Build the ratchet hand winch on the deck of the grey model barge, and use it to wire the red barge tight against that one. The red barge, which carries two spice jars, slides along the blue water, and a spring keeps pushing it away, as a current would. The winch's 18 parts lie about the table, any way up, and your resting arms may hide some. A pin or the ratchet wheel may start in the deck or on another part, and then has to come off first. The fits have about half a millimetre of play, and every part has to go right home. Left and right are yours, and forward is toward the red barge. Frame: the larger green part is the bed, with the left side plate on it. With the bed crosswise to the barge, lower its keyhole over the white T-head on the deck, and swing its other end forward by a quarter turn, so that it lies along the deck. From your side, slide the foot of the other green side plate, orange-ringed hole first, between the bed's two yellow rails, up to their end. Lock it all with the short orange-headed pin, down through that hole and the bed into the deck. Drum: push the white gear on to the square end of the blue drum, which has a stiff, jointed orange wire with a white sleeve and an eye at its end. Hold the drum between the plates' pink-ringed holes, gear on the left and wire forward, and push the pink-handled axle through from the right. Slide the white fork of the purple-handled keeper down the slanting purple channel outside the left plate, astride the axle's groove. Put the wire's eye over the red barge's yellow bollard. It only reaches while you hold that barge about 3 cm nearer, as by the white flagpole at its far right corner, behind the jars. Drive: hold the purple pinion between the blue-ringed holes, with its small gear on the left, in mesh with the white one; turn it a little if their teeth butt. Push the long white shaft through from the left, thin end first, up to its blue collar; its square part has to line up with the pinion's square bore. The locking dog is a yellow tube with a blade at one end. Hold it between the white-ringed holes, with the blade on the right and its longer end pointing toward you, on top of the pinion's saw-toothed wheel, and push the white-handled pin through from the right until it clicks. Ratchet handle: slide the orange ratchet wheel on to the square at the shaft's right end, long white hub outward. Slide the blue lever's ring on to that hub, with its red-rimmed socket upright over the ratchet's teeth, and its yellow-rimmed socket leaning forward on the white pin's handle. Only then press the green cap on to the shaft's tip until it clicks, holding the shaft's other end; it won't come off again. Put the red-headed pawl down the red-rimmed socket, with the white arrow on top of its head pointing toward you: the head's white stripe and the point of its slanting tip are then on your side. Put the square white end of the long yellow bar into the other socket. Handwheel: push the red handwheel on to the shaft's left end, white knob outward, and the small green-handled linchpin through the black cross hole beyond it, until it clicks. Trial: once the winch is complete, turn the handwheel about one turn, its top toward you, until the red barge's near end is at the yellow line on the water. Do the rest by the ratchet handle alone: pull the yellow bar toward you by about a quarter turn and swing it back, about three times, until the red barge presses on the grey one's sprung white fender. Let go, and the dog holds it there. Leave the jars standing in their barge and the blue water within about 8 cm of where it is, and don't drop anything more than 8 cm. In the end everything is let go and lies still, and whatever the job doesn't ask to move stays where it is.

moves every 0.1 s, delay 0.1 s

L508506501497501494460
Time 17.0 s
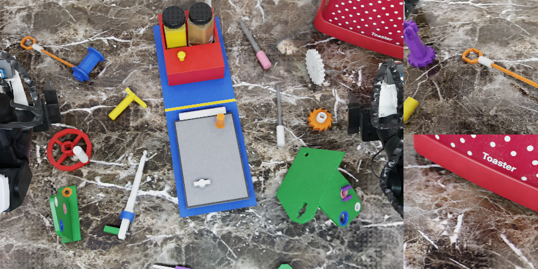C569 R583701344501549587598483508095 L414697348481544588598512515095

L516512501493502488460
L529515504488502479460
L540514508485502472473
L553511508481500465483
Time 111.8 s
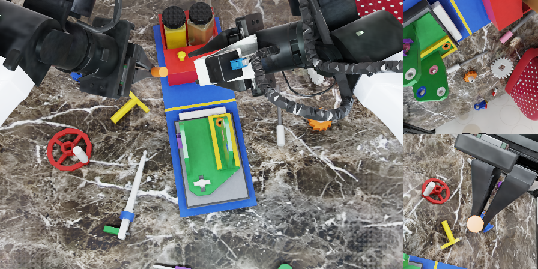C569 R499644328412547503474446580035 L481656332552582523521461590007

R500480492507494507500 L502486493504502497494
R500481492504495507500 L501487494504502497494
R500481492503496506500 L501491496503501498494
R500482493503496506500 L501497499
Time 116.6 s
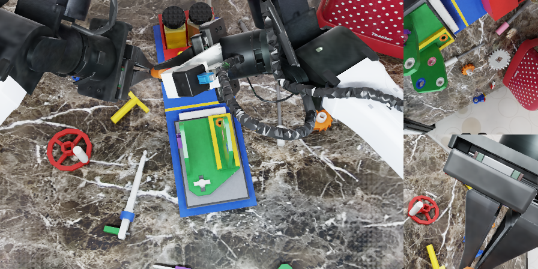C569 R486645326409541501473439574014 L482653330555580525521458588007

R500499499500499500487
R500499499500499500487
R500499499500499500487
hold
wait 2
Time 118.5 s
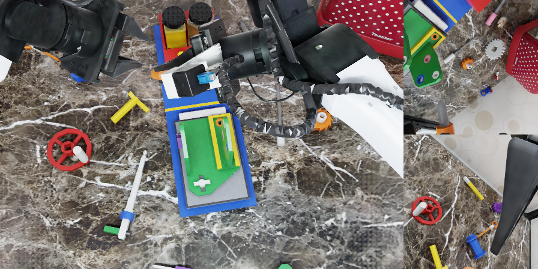C569 R487645326409542499472440575014 L480642334556579524539449577033

R520505505487502485490 L519508513519549506500
R526508504484503482490 L520514512521551505500
R534523504480502478490 L519528510522553503500
R540539503477502474490 L519537509522554502500
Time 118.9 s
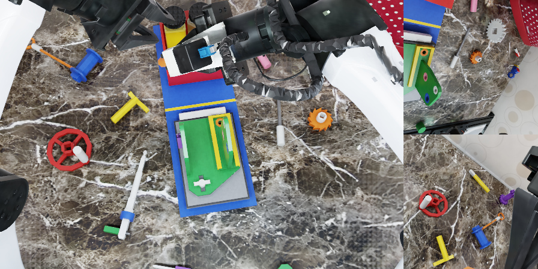C569 R490641329413550496467449580014 L487644343560578514569439539033

R540564507477501474490 L518549505521555499500
R539582507477501475490 L518554506521556496500
R535590502479500479490 L515563498518554493500
R531590501482499483490 L513569494515553491500
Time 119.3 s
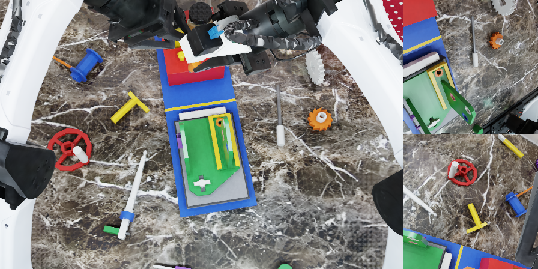C569 R499657335425564486461473588014 L493659346562578496577438488033

R527581496484499486490 L508569485511547489500
R524572495487499489490 L506565483508542487500
R518559494491499491490 L503554479504533487500
R514550495494499493490 L503544481503526487500
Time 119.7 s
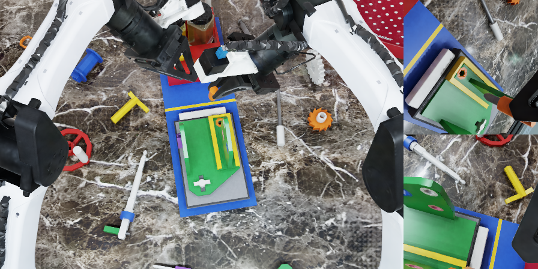C569 R506680335433569475459493591014 L494682342560576473559436451033

R511540495496499495490 L501532483500518490500
R510534494496500495490 L501523485498512492500
R509524495496500496490 L502514490497507493500
R508517496497500496490 L502509491496503495500
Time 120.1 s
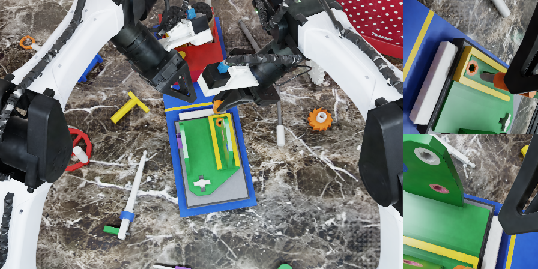C569 R508690334434570472458496591014 L494692338559573465545434439033

R508513495497500496490 L502505493495501496500
R508511494496500496490 L502504493495500497500
R508511494496500496490 L502502494495500497500
R508511494496501496490 L502503494495500497500
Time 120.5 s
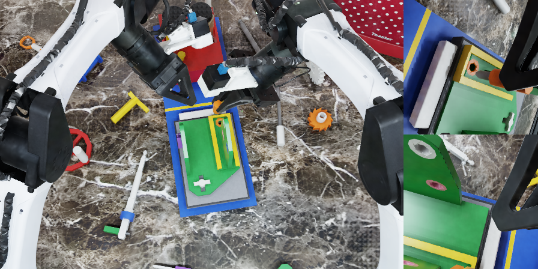C569 R508691334434570473457495590014 L494693338559572464542434438033

R508510493496501496490 L501503494495500497500
R506508494496500497490 L500503495495500499500
R503503497 L499503497497500500500
L499500498
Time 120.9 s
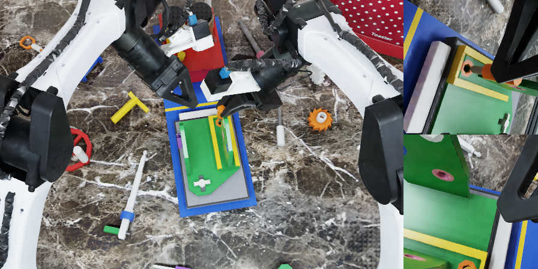C569 R509694333436571471458499591014 L495694336561569461540431440033

L499498499
R500497501 L499497499
R499497501 L499497500
R499497502 L499498500
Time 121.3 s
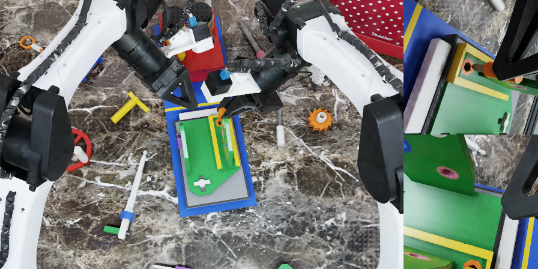C569 R510694332437571469458502591014 L495694336561569460541430441033

R499497502 L500498501
R499497502 L500498501
L500498501
L500498501
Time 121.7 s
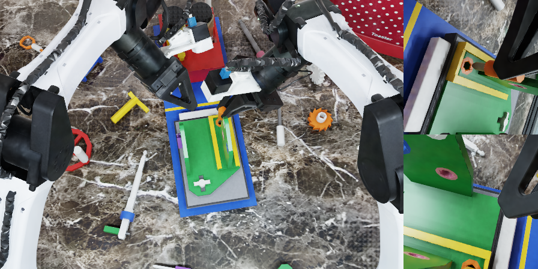C569 R510694333437571470457501590014 L494694336560569460541430441033

L500498501
L500498501
R499502500 L500498501
R499503501 L500498501
R499505501 L500498501
R499506501 L500498501
R499506501
R498507501
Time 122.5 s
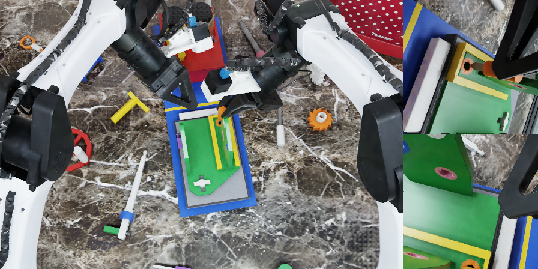C569 R510694333437571470457501590014 L495694336561569460541430441033

R499508501
R499510501
R499512500
R500513499
